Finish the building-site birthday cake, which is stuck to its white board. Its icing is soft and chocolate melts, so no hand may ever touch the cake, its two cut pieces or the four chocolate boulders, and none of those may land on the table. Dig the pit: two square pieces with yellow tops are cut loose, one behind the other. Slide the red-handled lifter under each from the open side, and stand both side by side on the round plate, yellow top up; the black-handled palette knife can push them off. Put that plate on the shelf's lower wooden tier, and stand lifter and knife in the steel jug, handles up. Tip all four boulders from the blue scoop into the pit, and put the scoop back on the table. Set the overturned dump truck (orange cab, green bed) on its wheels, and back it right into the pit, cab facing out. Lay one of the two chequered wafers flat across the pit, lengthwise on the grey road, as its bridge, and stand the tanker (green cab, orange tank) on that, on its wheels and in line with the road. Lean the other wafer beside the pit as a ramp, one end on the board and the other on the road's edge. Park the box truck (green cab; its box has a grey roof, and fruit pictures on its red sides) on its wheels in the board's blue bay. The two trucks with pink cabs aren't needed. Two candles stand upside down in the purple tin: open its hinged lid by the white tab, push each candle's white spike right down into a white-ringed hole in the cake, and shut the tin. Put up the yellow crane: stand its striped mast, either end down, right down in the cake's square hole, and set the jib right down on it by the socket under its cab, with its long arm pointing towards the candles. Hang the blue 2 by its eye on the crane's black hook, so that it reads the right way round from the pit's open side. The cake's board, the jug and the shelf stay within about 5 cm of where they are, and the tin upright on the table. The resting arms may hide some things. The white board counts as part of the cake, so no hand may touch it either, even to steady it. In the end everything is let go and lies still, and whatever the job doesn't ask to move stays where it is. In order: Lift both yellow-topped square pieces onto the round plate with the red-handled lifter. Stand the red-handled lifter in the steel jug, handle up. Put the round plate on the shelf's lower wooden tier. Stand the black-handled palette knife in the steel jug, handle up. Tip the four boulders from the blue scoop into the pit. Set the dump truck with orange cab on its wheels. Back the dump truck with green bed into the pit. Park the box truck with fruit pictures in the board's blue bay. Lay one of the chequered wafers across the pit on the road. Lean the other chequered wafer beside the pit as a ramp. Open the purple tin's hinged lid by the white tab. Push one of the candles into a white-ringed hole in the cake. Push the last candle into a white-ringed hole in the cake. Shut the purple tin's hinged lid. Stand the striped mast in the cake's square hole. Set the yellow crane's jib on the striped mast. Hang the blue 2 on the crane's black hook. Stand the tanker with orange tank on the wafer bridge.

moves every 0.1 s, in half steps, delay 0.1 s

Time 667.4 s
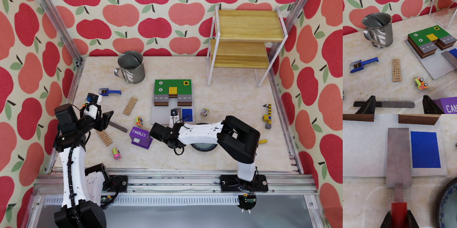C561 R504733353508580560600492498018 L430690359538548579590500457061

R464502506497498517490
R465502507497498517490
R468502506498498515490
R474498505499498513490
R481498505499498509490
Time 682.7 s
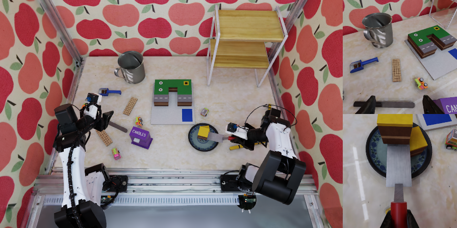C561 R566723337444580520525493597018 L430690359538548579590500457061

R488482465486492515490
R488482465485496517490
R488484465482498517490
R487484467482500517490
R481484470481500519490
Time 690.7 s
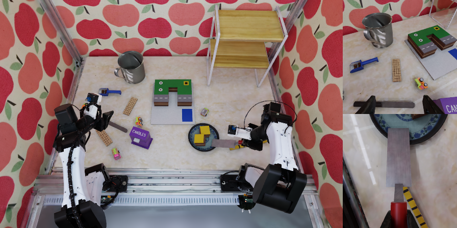C561 R577719332475597508524498597018 L430690359538548579590500457061

R492494490496496507490
R489494491498498508490
R491496492498498508490
R491496492499498506490
R490496497499498506490
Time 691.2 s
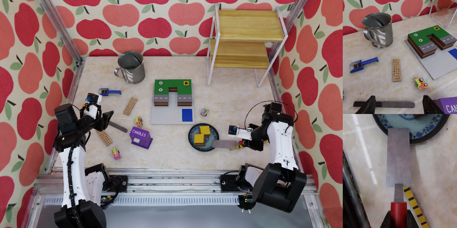C561 R577719331475597507523499597018 L430690359538548579590500457061

R491496499
R493498500
R495500501
hold
hold
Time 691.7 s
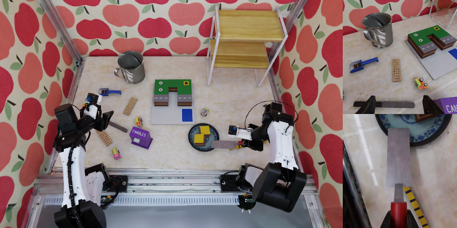C561 R576718330473596506523500597018 L430690359538548579590500457061

hold
hold
R506490490499496509490
R510478480499490518490
R520460482500496519490
R523446488502500520490
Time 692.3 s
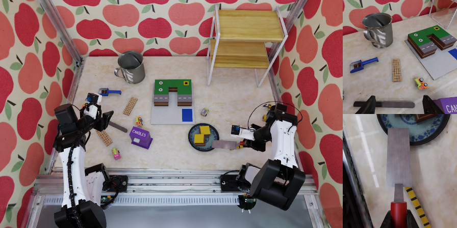C561 R578717330468595506524502597018 L430690359538548579590500457061

R500442500504494516490
R475444506503488514490
R437464511500478516490
R416480512496474519490
R426494507492482516490
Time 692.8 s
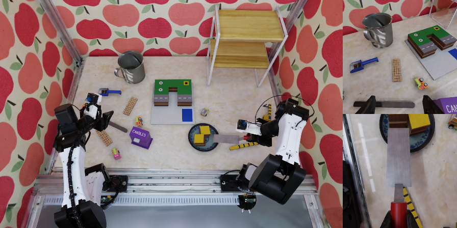C561 R578707332462592509519498598018 L430690359538548579590500457061

R427496512492484516490
R424494517495484516490
R429494520499484513490
R424494524501482514490
R422494525501482514490
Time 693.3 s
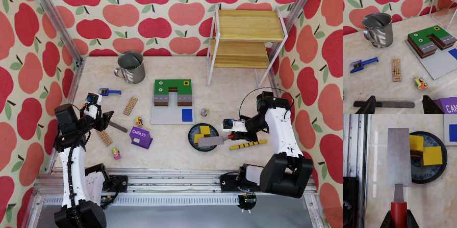C561 R561707334452588495497504600018 L430690359538548579590500457061

R428494527501482514490
R422494525500480516490
R419492526500478516490
R426494523500480516490
R420494520499478518490
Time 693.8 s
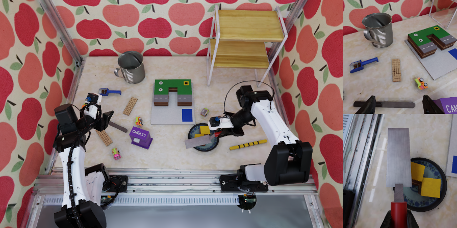C561 R546707336448584483478505597018 L430690359538548579590500457061

R417492518499478518490
R426492518498480515490
R421492515497478517490
R416492515494476517490
R428492510495480516490
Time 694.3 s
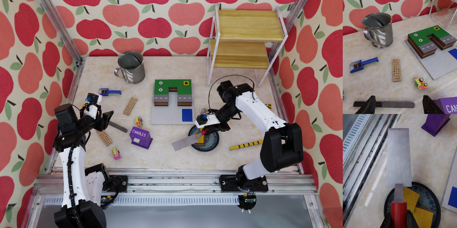C561 R532706339446579471461506592018 L430690359538548579590500457061

R422492509494476517490
R420492508494474517490
R432492508495476516490
R428492499491474515490
R427490498490472517490
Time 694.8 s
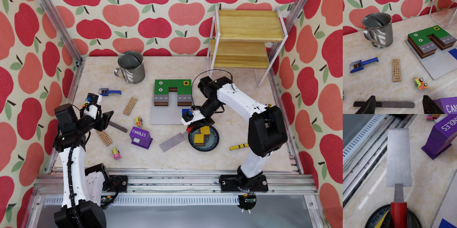C561 R517707342446574460445505583018 L430690359538548579590500457061

R436488498491476515490
R432494501493476515490
R432496504493476515490
R431496510496476514490
R434516509496478514490
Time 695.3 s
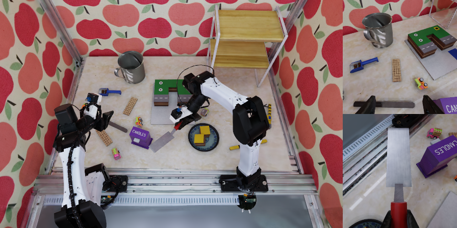C561 R503706345448569450432501573018 L430690359538548579590500457061

R440534506496480511490
R460530501495486509490
R473548498496492507490
R484560495497496505490
R489560496499498506490
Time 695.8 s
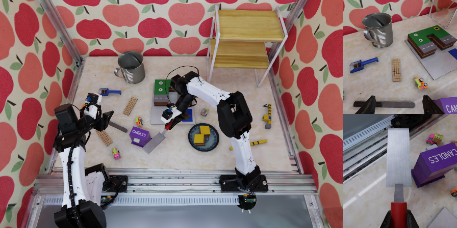C561 R494713348450567445424498565018 L430690359538548579590500457061

R492570493
R494566491496498502490
R492558493
R492550493
R496542491
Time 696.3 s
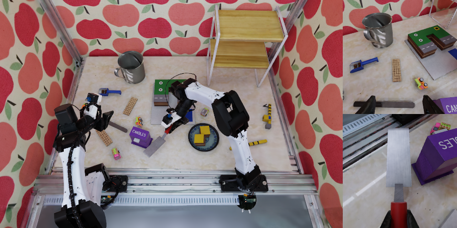C561 R494724348450566444424498565018 L430690359538548579590500457061

R497536489495500501490
R498532487495500501490
R500530488493500500490
R502530485491500499490
R502528485491500499490
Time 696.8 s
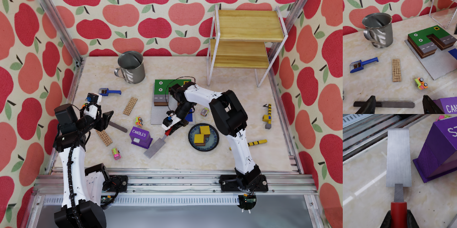C561 R494729348450566444424497565018 L430690359538548579590500457061

R502528485491500499490
R502522485493500500490
R501516487493500500490
R501512487493500500490
R498510487493500500490
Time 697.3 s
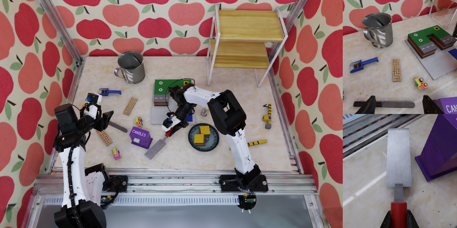C561 R494732347451566443424499565018 L430690359538548579590500457061

R500510488495500501490
R500508488495500501490
R500508488
R499504490
R499502495
hold
